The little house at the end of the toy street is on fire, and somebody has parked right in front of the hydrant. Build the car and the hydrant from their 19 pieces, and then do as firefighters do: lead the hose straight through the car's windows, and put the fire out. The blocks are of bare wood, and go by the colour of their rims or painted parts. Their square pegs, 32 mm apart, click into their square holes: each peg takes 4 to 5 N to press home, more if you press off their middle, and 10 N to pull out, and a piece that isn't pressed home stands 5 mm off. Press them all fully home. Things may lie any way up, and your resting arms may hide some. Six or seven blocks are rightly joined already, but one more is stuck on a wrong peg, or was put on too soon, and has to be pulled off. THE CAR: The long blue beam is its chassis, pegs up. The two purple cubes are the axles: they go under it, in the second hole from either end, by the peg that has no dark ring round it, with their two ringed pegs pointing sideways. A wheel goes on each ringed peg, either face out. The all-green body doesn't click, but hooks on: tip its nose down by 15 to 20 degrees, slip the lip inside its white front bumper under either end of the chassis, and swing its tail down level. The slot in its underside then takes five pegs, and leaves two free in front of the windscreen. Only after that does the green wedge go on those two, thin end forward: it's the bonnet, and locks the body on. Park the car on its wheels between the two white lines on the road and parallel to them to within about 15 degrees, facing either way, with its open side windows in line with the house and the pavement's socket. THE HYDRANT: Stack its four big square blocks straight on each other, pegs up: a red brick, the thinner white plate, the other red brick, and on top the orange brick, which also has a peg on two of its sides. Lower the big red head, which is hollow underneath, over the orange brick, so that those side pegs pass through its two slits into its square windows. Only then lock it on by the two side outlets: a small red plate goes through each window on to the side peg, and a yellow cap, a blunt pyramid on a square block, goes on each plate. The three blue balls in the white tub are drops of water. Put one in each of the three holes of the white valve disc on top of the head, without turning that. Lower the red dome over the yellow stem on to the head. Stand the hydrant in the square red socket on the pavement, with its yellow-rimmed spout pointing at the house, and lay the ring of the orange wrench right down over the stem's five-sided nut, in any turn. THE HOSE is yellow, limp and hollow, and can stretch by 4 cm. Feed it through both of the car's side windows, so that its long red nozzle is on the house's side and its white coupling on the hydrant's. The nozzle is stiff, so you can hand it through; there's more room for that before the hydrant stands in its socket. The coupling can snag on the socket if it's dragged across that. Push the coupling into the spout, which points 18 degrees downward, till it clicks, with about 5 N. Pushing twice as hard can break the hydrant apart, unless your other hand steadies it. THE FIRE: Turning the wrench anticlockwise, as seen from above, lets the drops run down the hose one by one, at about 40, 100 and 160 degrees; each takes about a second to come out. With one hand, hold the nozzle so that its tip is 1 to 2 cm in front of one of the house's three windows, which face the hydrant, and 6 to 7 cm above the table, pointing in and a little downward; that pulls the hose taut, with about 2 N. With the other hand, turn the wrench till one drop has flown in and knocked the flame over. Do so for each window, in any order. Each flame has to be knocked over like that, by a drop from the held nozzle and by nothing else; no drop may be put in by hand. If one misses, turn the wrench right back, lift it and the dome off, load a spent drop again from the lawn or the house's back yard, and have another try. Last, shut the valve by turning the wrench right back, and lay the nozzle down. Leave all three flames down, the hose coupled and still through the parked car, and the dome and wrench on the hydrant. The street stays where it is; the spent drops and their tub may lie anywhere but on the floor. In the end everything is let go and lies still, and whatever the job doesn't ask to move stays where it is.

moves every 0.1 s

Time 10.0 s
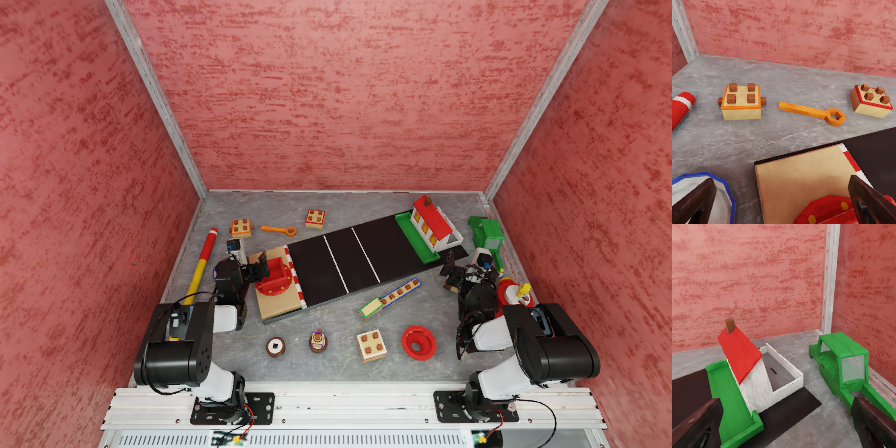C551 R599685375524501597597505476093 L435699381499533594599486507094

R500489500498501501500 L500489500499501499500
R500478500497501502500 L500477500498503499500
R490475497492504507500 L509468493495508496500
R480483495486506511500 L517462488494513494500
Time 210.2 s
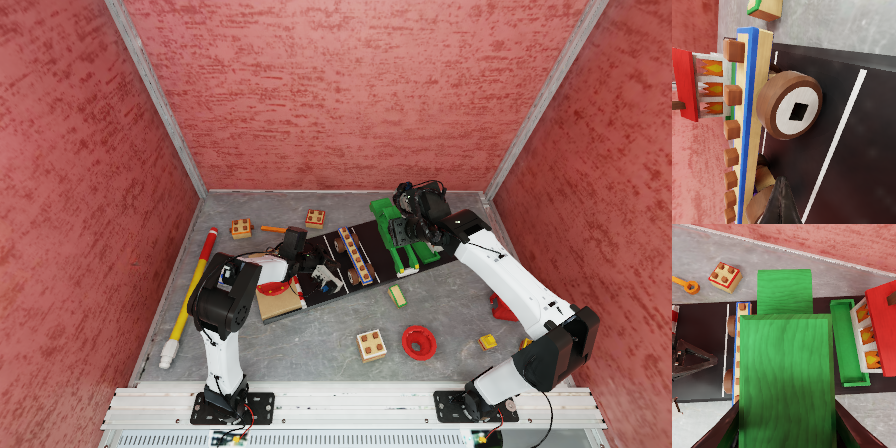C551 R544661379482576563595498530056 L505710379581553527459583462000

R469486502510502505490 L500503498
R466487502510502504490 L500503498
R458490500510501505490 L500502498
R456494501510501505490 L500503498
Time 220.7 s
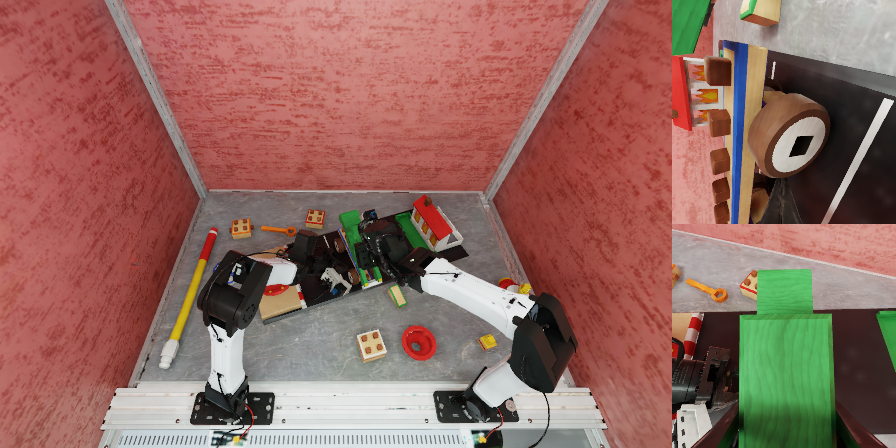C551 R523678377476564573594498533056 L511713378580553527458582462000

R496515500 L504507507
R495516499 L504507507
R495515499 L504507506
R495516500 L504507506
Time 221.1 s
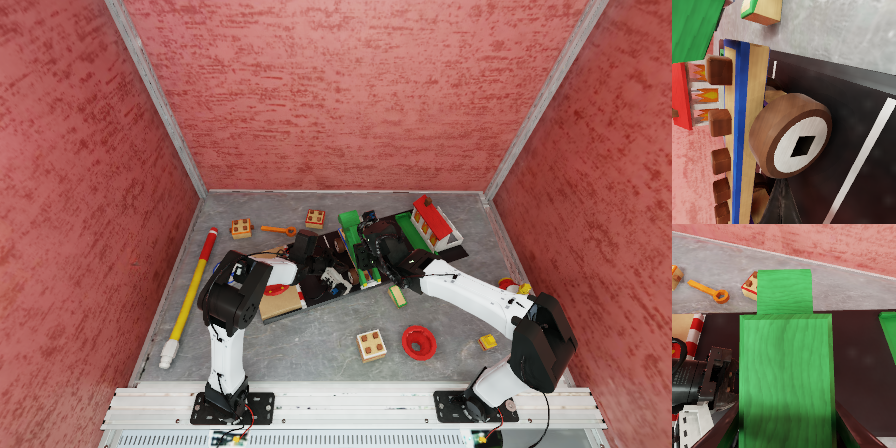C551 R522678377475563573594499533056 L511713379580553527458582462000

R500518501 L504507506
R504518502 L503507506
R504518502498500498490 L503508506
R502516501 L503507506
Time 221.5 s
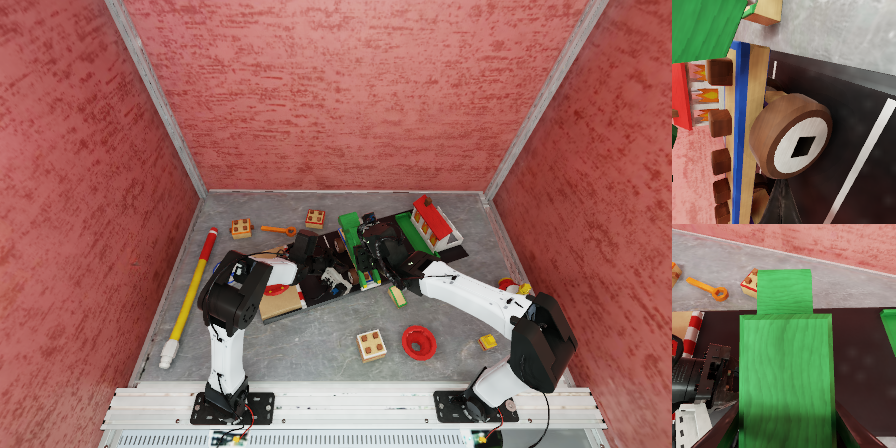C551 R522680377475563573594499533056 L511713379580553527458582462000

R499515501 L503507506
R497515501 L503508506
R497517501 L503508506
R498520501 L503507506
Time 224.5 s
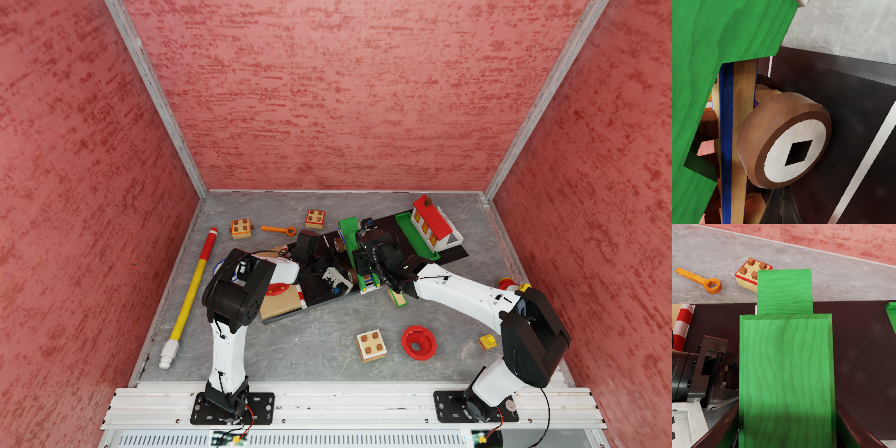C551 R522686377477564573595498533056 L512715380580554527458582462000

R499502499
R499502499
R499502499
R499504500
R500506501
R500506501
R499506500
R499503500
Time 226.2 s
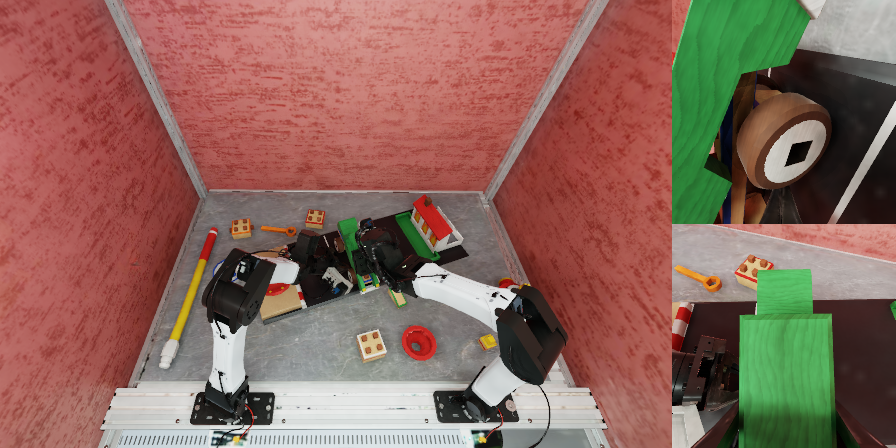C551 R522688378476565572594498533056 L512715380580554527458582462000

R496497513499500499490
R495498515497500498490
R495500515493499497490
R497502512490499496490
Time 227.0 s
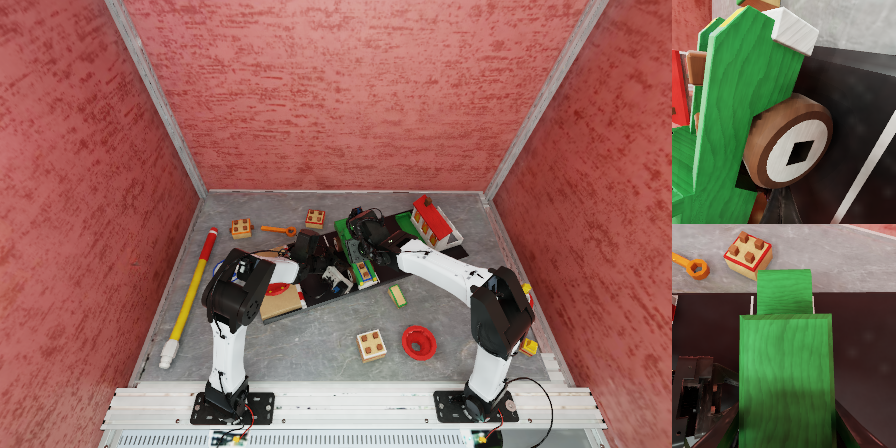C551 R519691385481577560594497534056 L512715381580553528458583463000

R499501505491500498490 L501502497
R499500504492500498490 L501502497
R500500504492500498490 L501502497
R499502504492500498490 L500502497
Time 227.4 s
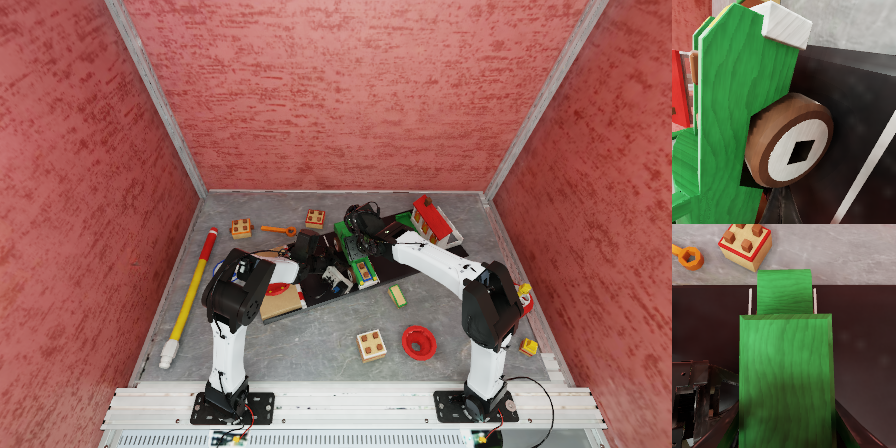C551 R518692387483582555594497535056 L512715381580553528458583462000

R499501503494500498490 L501502497
R500502503494501498490 L500502497
R500503503494501498490 L501502497
R500503503494501499490 L501502497
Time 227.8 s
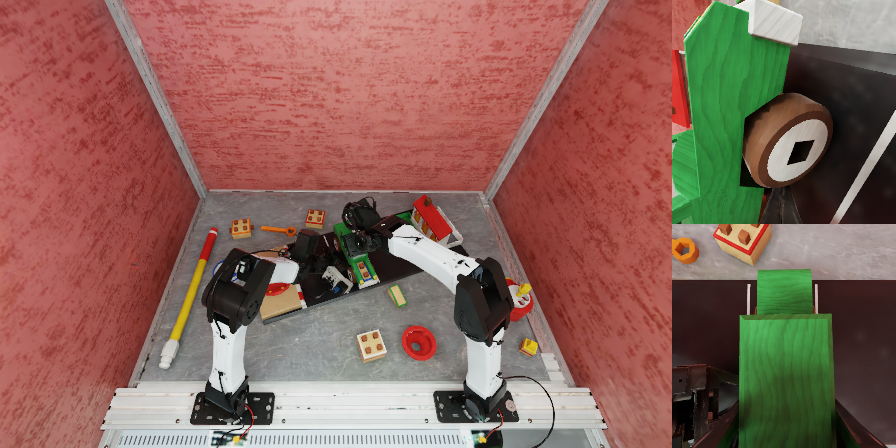C551 R518693388485586549594496535056 L512715381580553529458583462000

R500503502496501499490 L501502497
R500502501 L501502497
R500502501 L501502497
R501502501 L501502497
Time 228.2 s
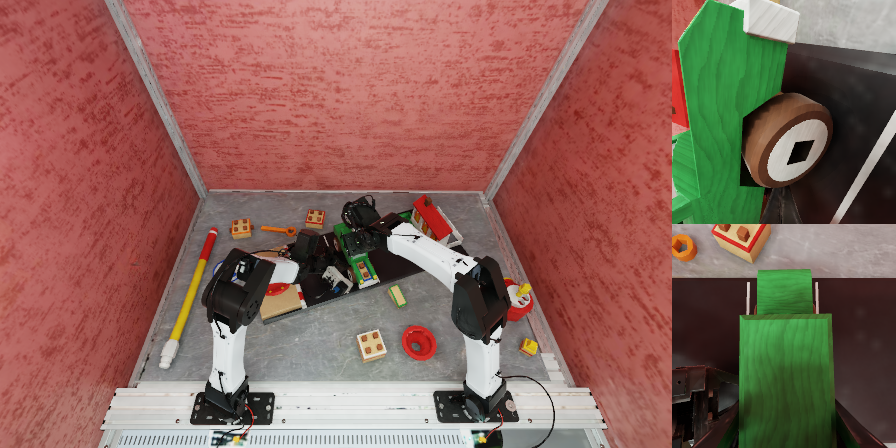C551 R518693388485586548594496535056 L512715381580553529458583462000

R501502501 L501502497
R500502501 L501502497
R501502501 L500502497
R501502501 L501501497
R501502501 L500501497
R501502501 L500501497
R501502501 L500501497
R501502501 L500501497
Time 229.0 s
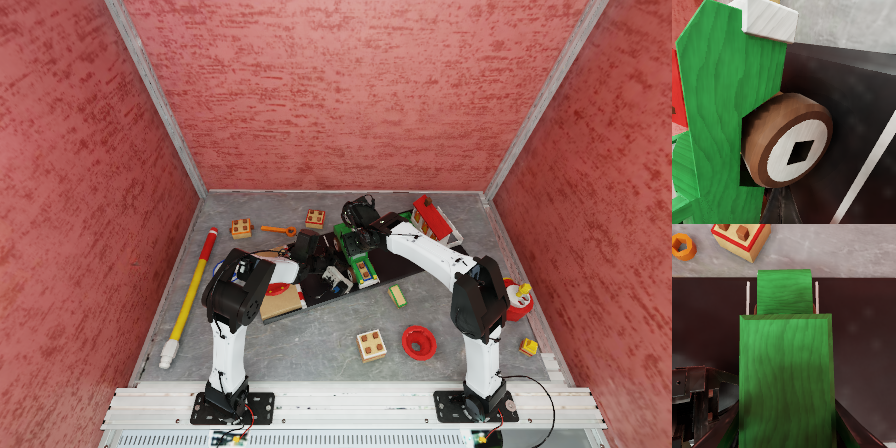C551 R518693388486587548594496535056 L512715381580553529458583462000

R501502501 L500501497
R501502501 L500502497
R500502500 L500501497
R501502500 L500501497
R501502500 L500501497
R501502501 L500501497
R500502500 L500501497
R501502500 L501501497
R501502501 L500501498
R500502501 L500501498
R500502501 L501501498
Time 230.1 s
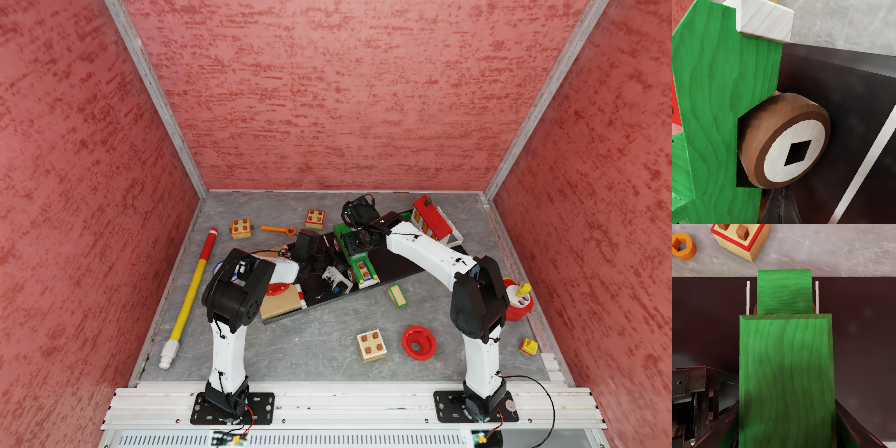C551 R518693388486587547594497535056 L512715381580554528458582462000

R501502501
R501502501
R500502501
R501502501 L499499499
R501502501 L497499500
R501502501 L494496499
R500502501 L490494498
R500502501 L485490496
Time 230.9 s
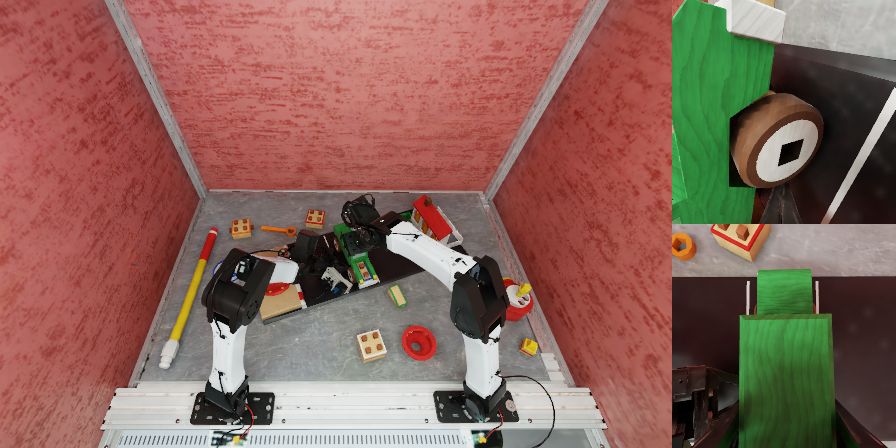C551 R518693388486587547594497535056 L511716380579555527457581460000

R501502501 L482485496
R501502501 L484483497503501498500
R501502500499500500521 L486480501505501498500
R502502498499499499521 L486480506506500499500
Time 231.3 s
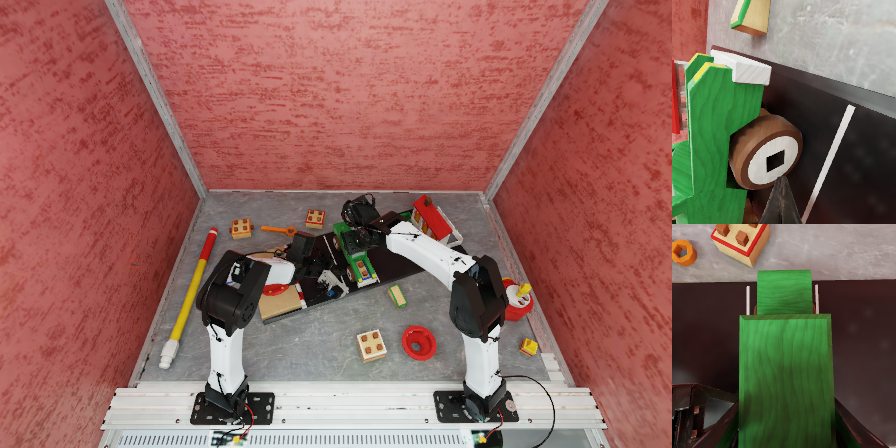C551 R517692389485586548594498534066 L509715375580555521456579458000

R502502496498499499519 L483480509507498499500
R503504494497499498500 L482480510507497499500
R503505492497499497500 L485482511508497500500
R503506492497499497500 L485482511508497500500
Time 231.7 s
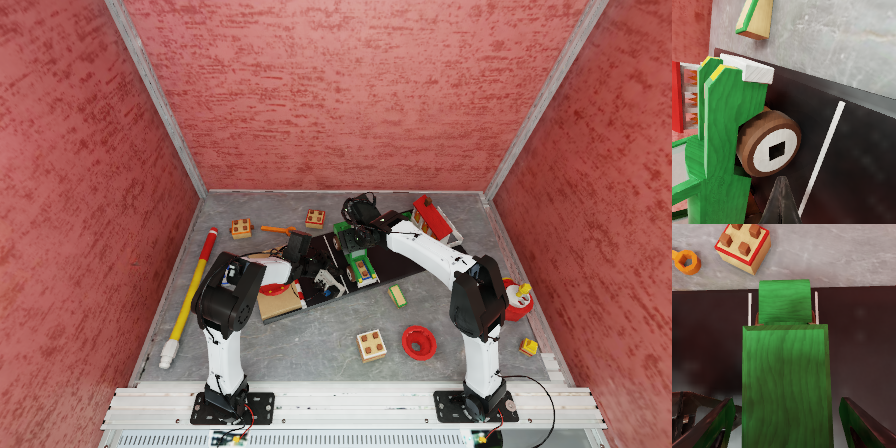C551 R517691390484585550594499534076 L507714374581555521457579457000

R504507491496499497500 L484483511508497500500
R504507491496499497500 L483482511508497500500
R504507491496499497500 L485483512508496500500
R504507491496499497500 L488485513508497500500
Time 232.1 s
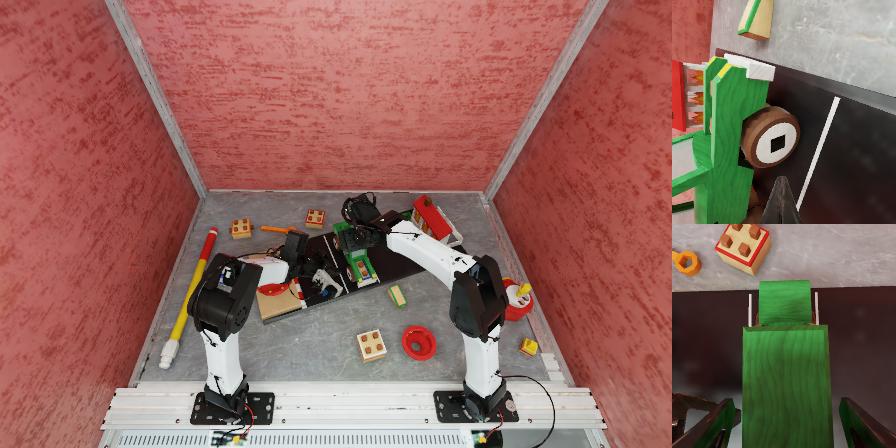C551 R517691391483585550594499533076 L505712374581555521457580458000

R504508491496499497500 L490487513508497500500
R504507491496499497500 L490487513507497500500
R504507491497499497500 L490487514508496500500
R504507492497499497500 L490487514508496500500
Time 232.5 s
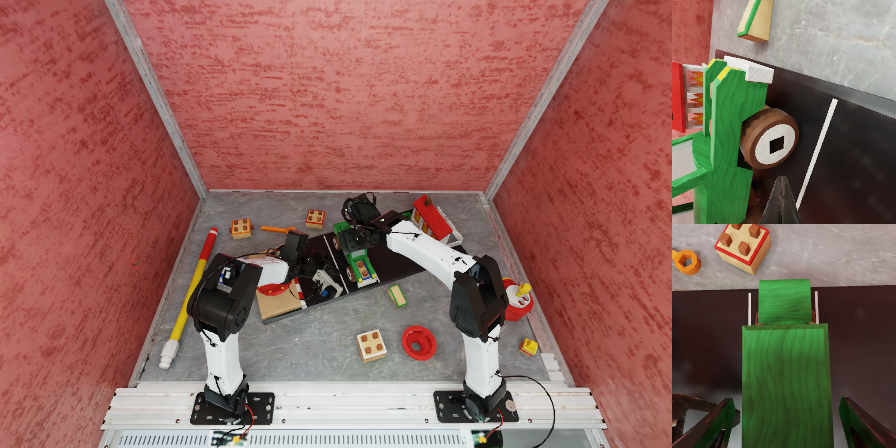C551 R517691390484585550594499533076 L505712373581555520456579458000

R504507492497499497500 L490486515508496500500
R504507492497499497500 L490486515508496500500
R504507492497499497500 L490486515508496500500
R504507492497499497500 L490486515508496500500
R504507492497499497500 L490487515508496500500
R503506493497499497500 L492488513508497500500
R503504495 L495491510506498500500
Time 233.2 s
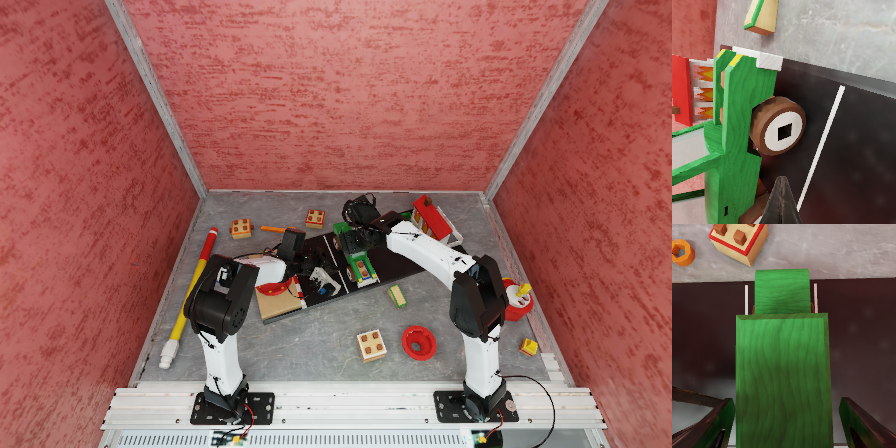C551 R518693389485587547594498533076 L503710375581554523457581459000

R502501497 L497495508505498500500
L497495508505498500500
L497496508504498500500
L496496507504498500500
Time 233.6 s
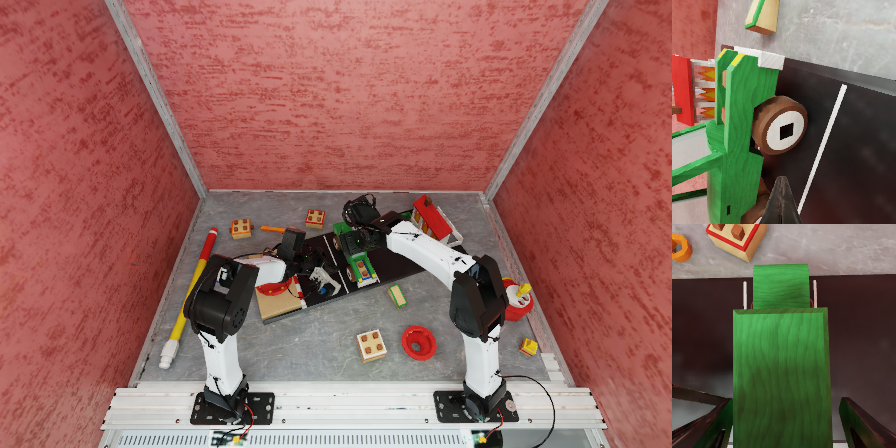C551 R518693389486587547594497533076 L503710375581554523457581460000

L496496507504498501500
L496496507504498501500
L497496507504498500500
L497496507504498500500
L497496507504498500500
L496496507504498501500
L496496507504498501500
L497497506503498501500
L497497506503498501500
L497497506503498501500
R501489494 L497497506503498501500
R502479488 L497497506503498501500
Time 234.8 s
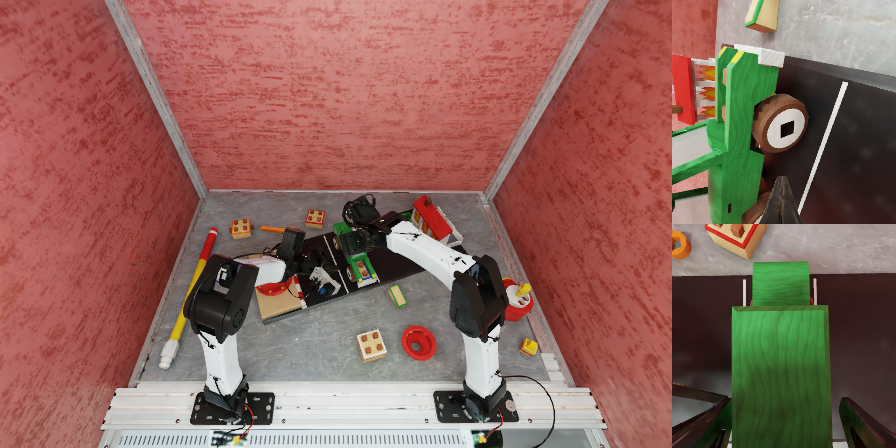C551 R519694388487588546594497534076 L503710376581554524457581460000

R510474478499499500500 L497497505503498500500
R516469469499498501500 L498497504
R514472474 L499498502
R518486475
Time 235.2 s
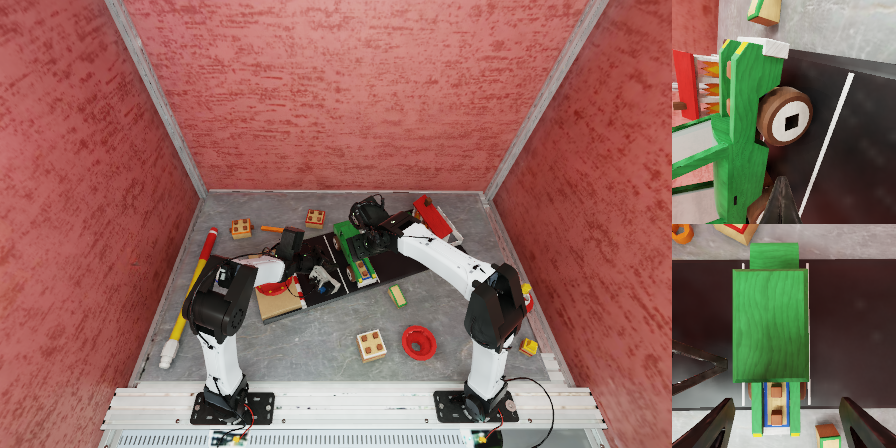C551 R523688381487589544594496535076 L503709377581553526458582462000

R521502475499498501500
R525512472497497500500
R523507476499497502476
R523502481501497504476
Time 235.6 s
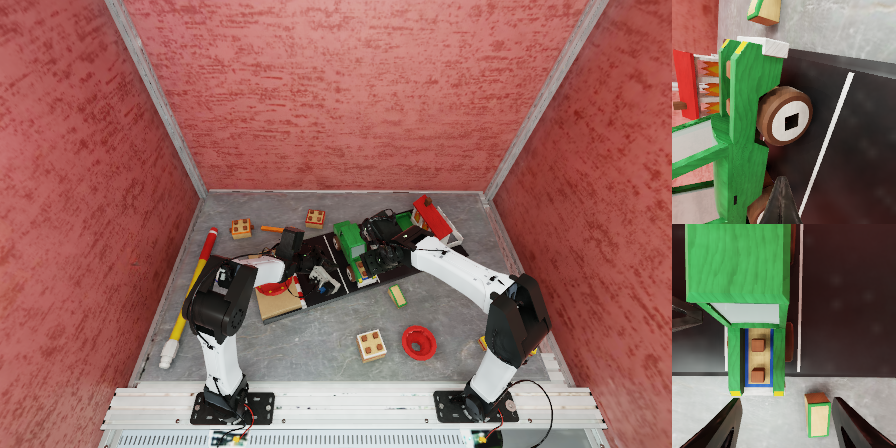C551 R532693370490592539593495537065 L503709377580553526458582462000

R521500483502498504487
R520502482502497504500
R520504481501497503500
R516502486501497503500
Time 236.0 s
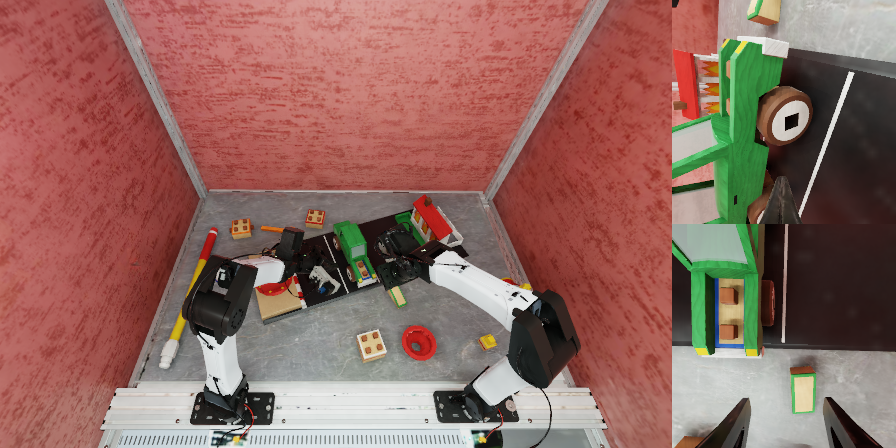C551 R543697361490593536592495539052 L503709377580553526458582462000

R515502487501497503500
R513502488502497504500
R512502488501497503500
R510501491502498503500
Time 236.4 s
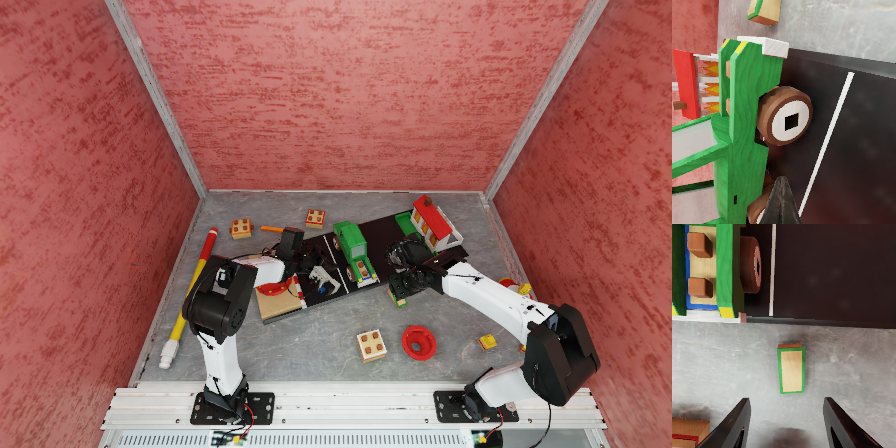C551 R549700356490593534591495540052 L503709377580553526458582462000

R506499495502498503500
R506501495502498503500
R505499496502498503500
R502498498502499503500
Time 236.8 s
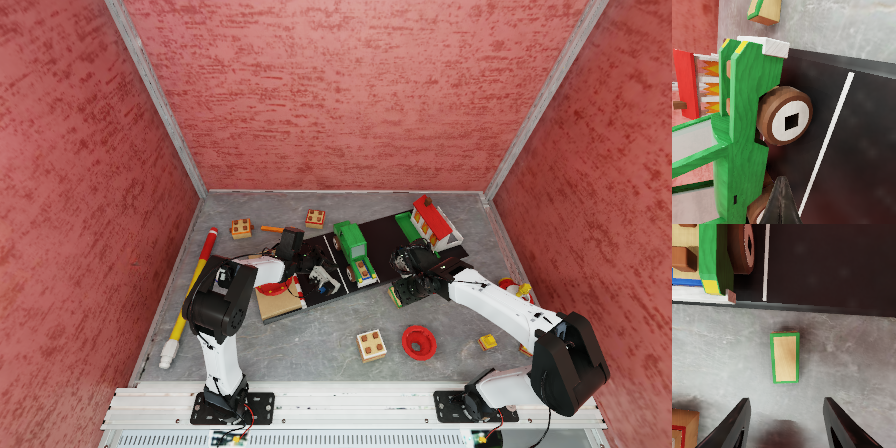C551 R552702353490594534591495541052 L503709377580553526458582462000

R500498501502499504500
R498500503502499504500
R499503503502499503500
R498503504502499503500
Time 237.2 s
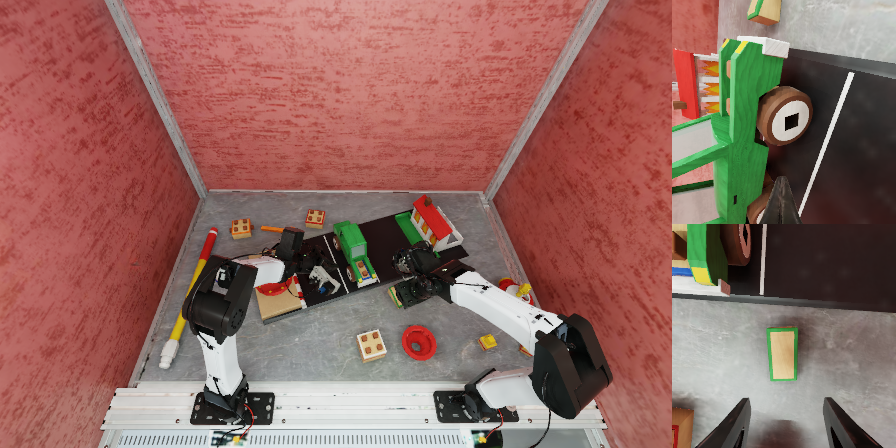C551 R554704352489594533591496542052 L503709377580553526458582462000

R497501504502499503500
R496498505502500503500
R496497505502500503500
R496497504502500503500
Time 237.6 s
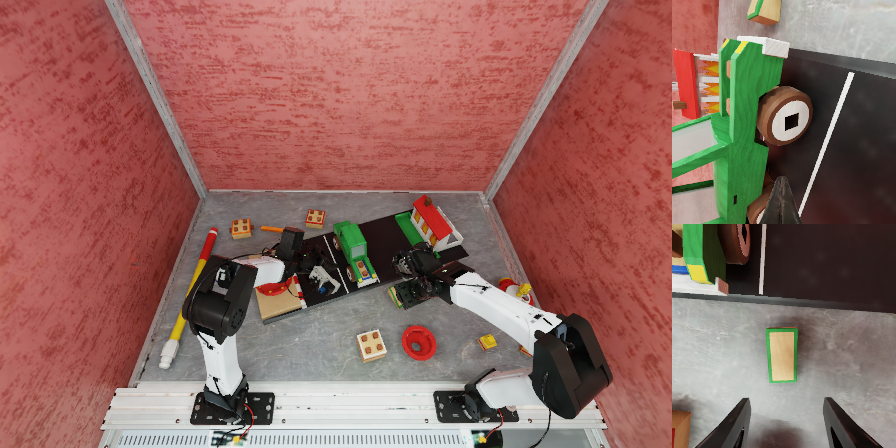C551 R554705352489594534591496542052 L503709377580553526458582462000

R496497504502500503500
R497497504502500503500
R497497503501500503500
R497497503501500503500
R497496503501500503500
R497496503
R497497503
R497496503
R497496503
R497497503
R497496503
R497497503
R497497503
R497496503
R497496503
R497496503
R497496503
R497496503
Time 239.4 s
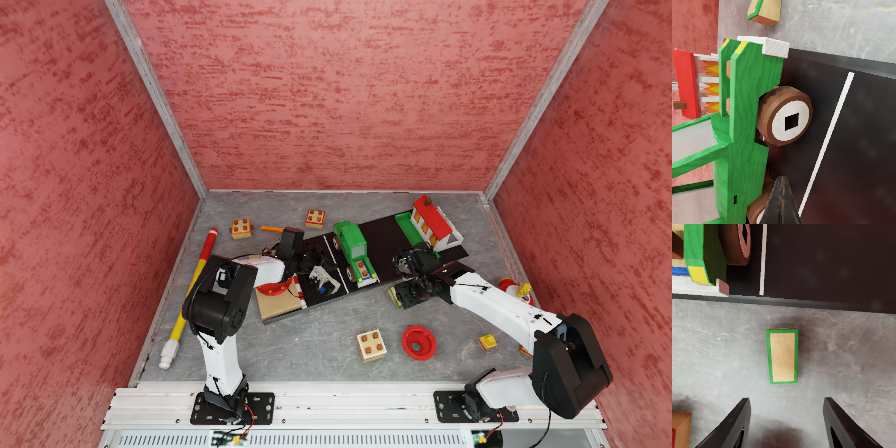C551 R553705352488593534591496542052 L503709377580553526458582462000

R497496503
R497497503
R498497503
R499497503
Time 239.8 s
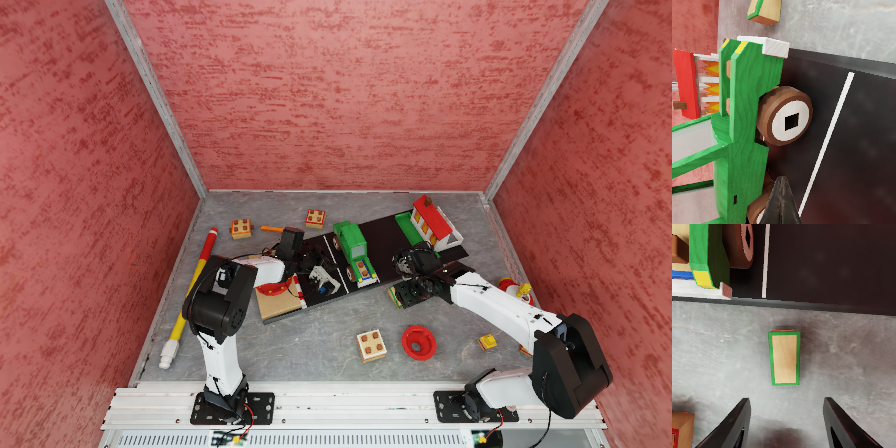C551 R553704353487593534591498542052 L503709377580553526458582462000

R499497502
R499497502
R499498502
R498503504
R496508507
R495516509501499500500
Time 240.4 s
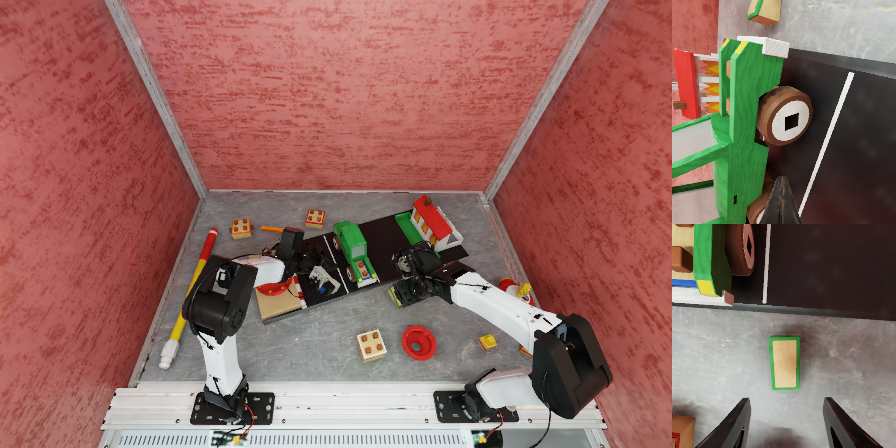C551 R552704354485592536591498542052 L503709377580553526458582462000

R495524509
R497523506
R497521507
R496517507
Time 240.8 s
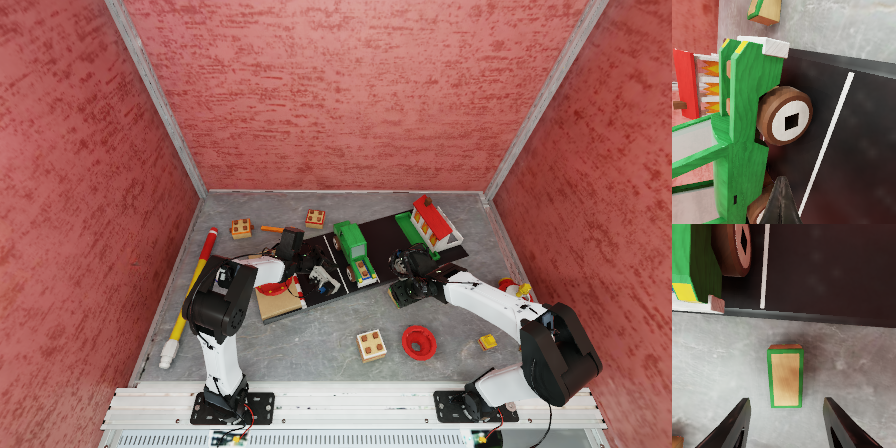C551 R551710356486592535590498543052 L503709377580553526458582462000

R497517507
R498517505
R498516504
R499515503
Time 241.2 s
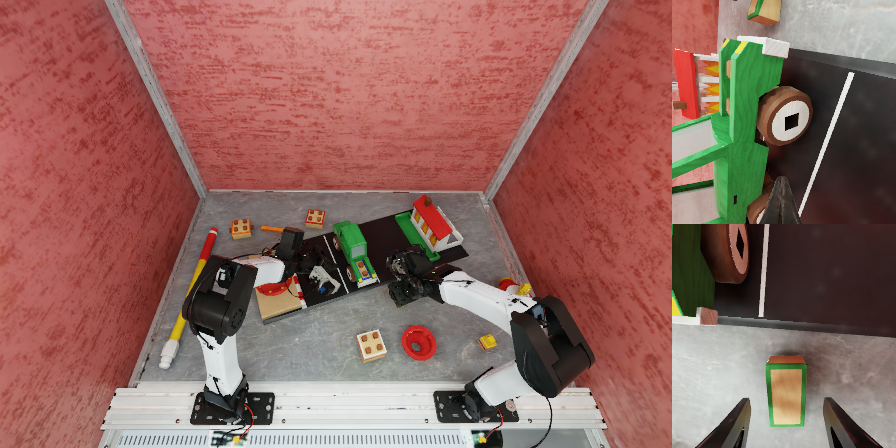C551 R550713358485592536590498543052 L503709377580553526458582462000

R499514502
R500514502
R500514502
R500513501
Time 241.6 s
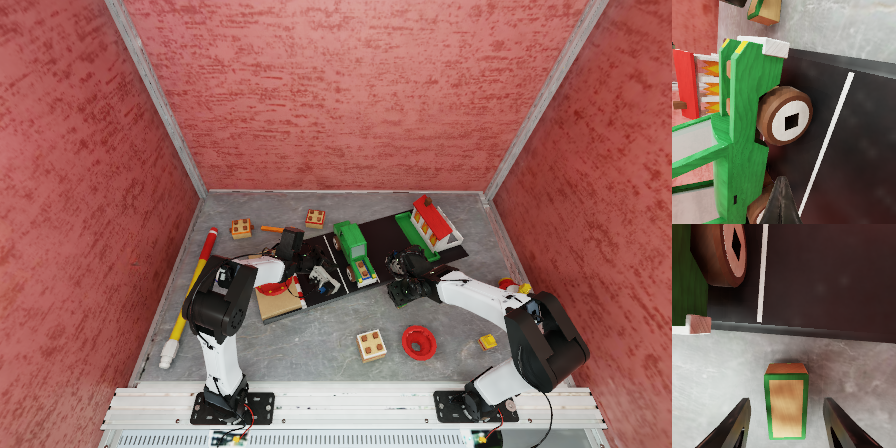C551 R550715359485592536590498543052 L503709377580553526458582462000

R500511499
R501509498
R501508498
R501508497
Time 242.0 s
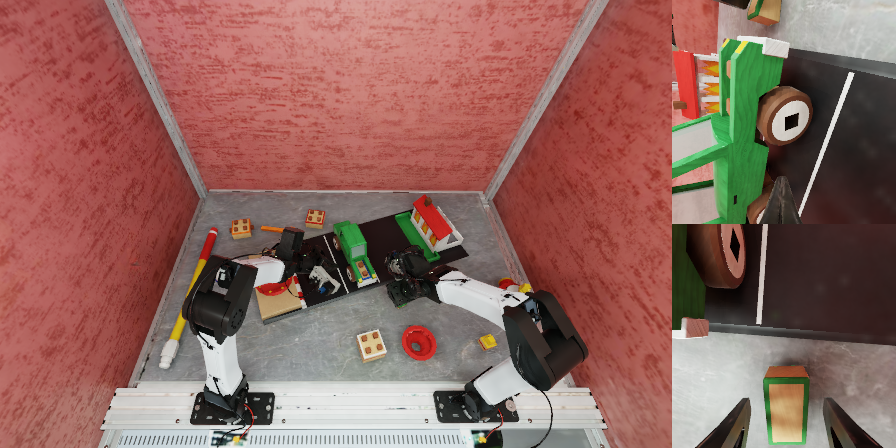C551 R550715359485592536590498543052 L503709377580553526458582462000

R501508498
R501508498
R501508498
R501508498
R501508497
R501507498
R501505498
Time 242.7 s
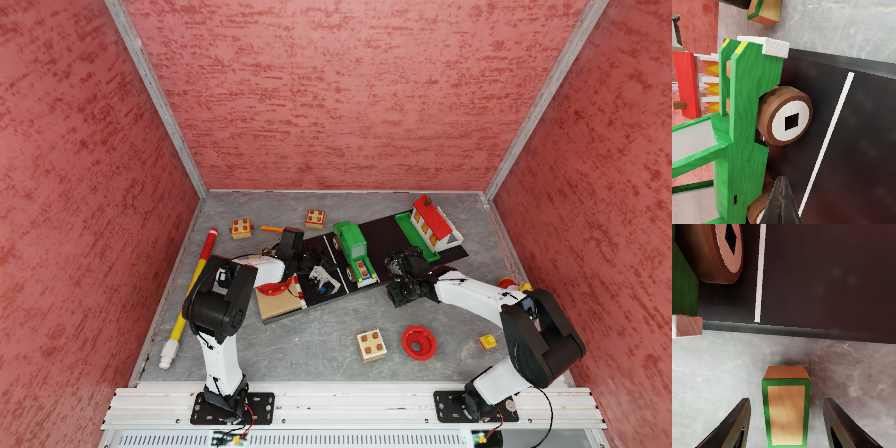C551 R550717359486592535590498543052 L503709377580553526458582462000

R501503499
R501503498
R501503498
R501503498
R501503499
R501503499
R501503499
R500502499
R501502499
R501502499
R500502499
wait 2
R500502498
R500503498
R500502498
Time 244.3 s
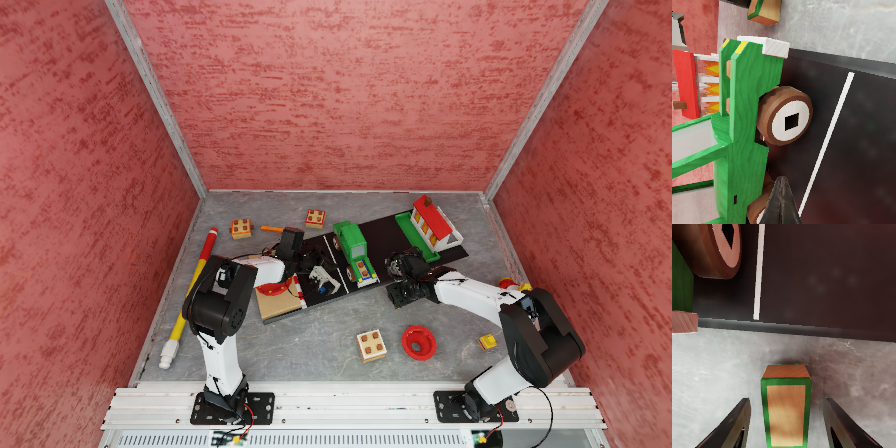C551 R550717358486593535590498543052 L503709377580553526458582462000

R500501500
hold
R500499501
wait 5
R499499501501500500460
R499499501501500500460
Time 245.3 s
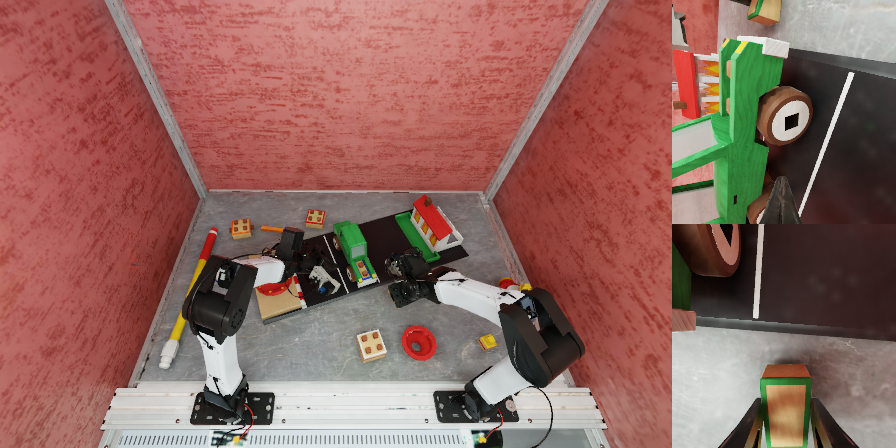C551 R550718358486593535590498543032 L503709377580553526458582462000

R499499501501500500467
R500499501500500500470
R500499501501500500470
R500499501500500500470
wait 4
R500485501
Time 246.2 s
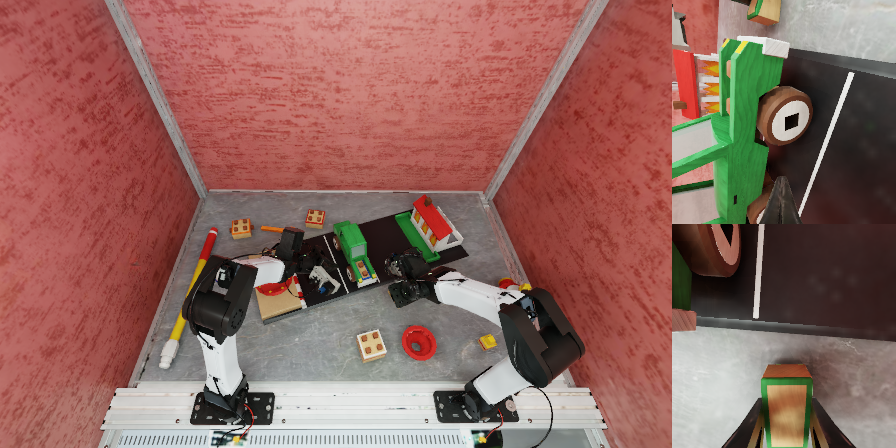C551 R550718358486593534590498543031 L503709377580553526458582462000

R500471500
R496451503501502500490
R492436505502503500490
R483432511501505500490
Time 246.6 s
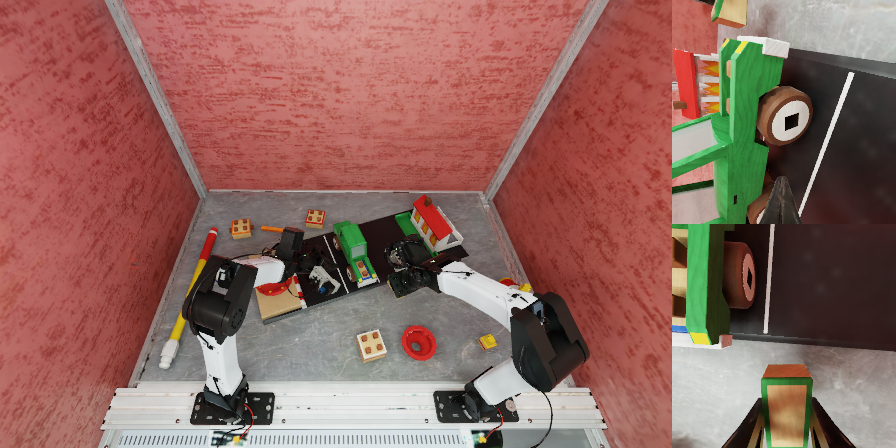C551 R547704362485592536591498542031 L503709377580553526458582462000

R476438513499506500490
R472455514497506498490
R472473514494507496490
R476491512493507495490
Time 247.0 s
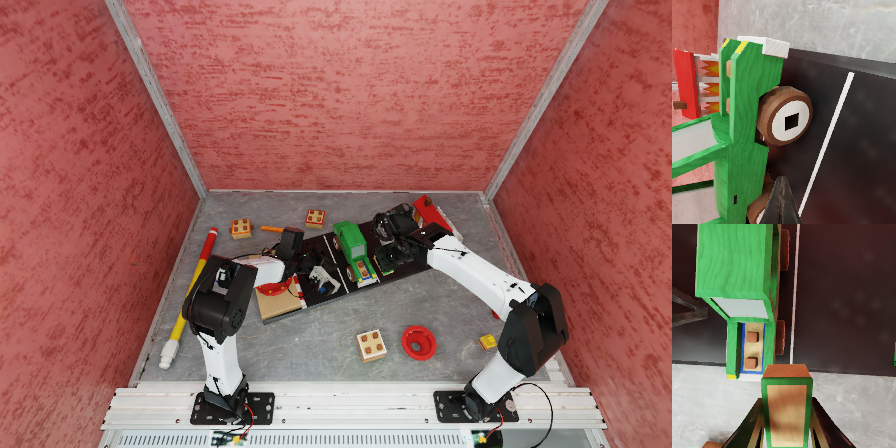C551 R535687371484591538592500540031 L503709377580553526458582462000

R480497510495507496490
R486500508497506497490
R489503505498505497490
R490504505499504498490
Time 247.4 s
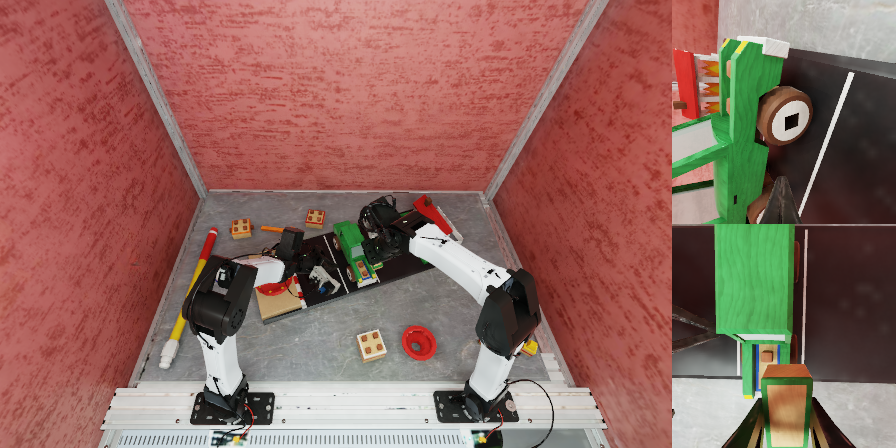C551 R529687374486593535593499537031 L503709377580553526458582462000

R490505504500504498490
R491504503500504498490
R494501502501503499490
R497501501501503499490
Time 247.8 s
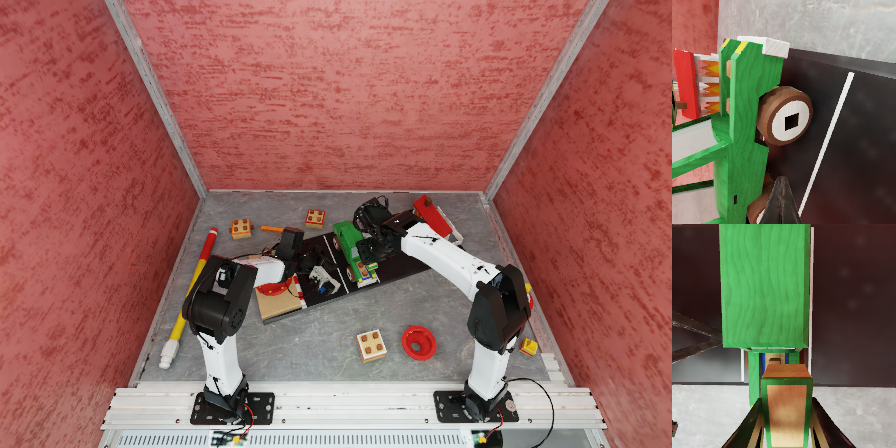C551 R526690375488593534593499536031 L503709377580553526458582462000

R498503499501503499490
R498505499
R497508498
R497509499
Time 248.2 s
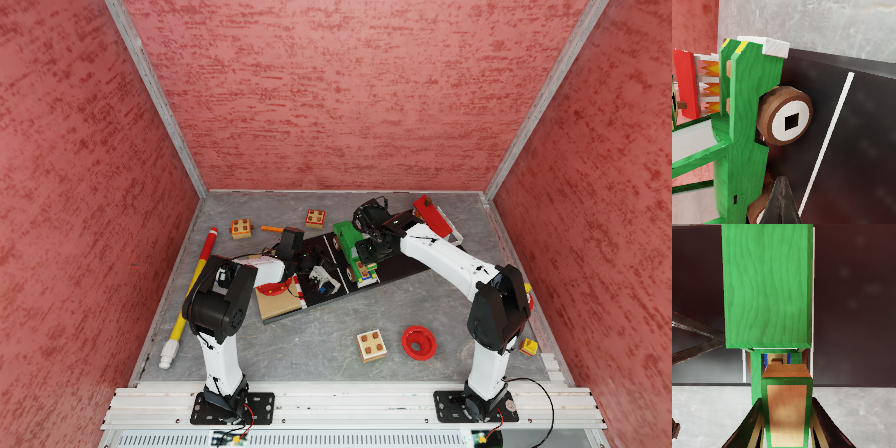C551 R526690375487593535593499536031 L503709377580553526458582462000

R499508499
R499505500
R500505500
R500505500
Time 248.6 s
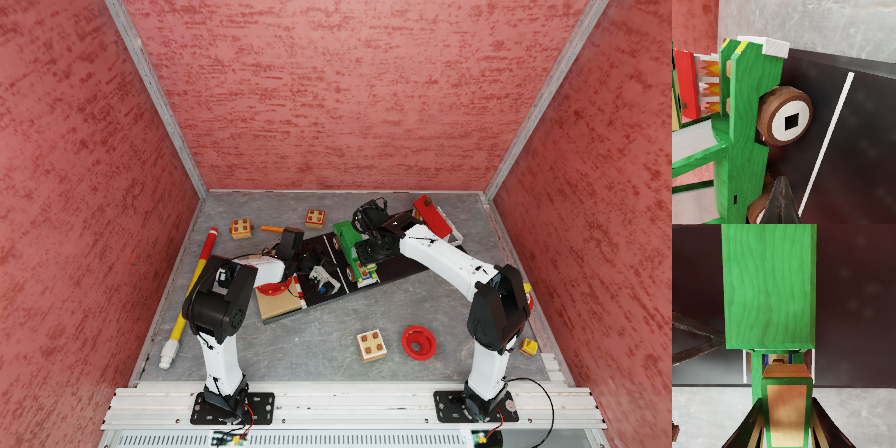C551 R525691375487593535594500535031 L503709377580553526458582462000

R500505499
R500505499
R500505499
R500505499
R500505499
R500504499
R501502500
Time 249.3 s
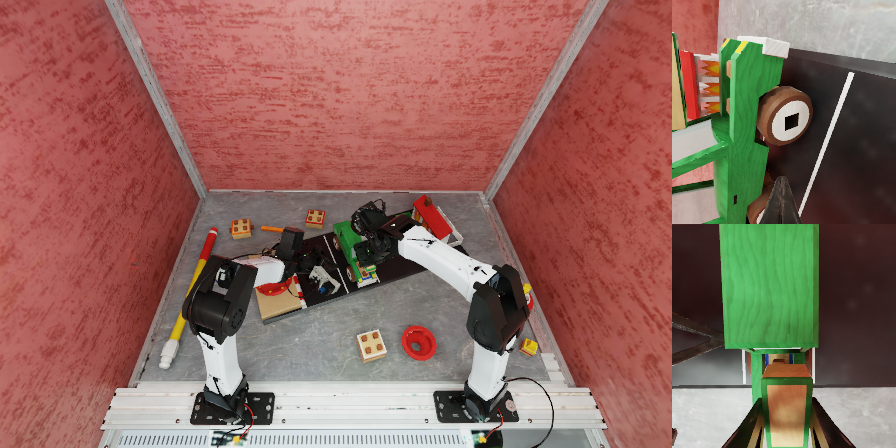C551 R525692374489593535594498534031 L503709377580553526458582462000

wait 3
R500501500
R500502500
R500504500
R499506500
